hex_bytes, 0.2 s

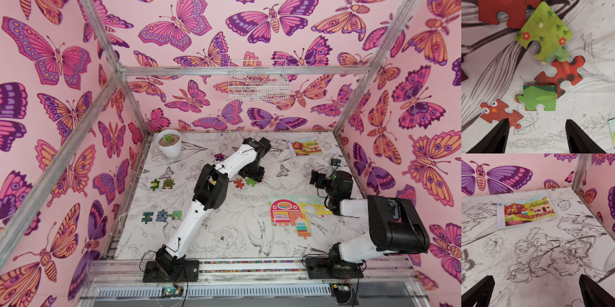R 438 785 524, 12 42 90, 99 3 -14, 92. L 101 835 522, 3 100 4, 91 -1 -42, 62. Camera 879, 0 77 63, 100 0 0

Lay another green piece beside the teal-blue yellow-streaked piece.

8008008008008008000007FE7FC7FF800800800547
